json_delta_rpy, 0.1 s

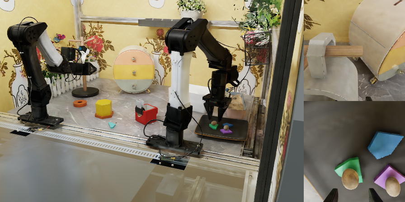R 220 -412 58, -3 1 -100, -25 -97 0, 40. L 389 276 163, 95 -18 -24, -16 -98 12, 26. Camera -887 -568 528, 87 34 -34, 37 -93 0

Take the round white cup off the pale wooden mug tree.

{"right": {"position": {"x": 0.3, "y": 0.0, "z": -3.5}, "grip": 0.41}, "left": {"rotation": {"roll": 0.1, "pitch": 0.1, "yaw": -0.2}, "grip": 0.28}}
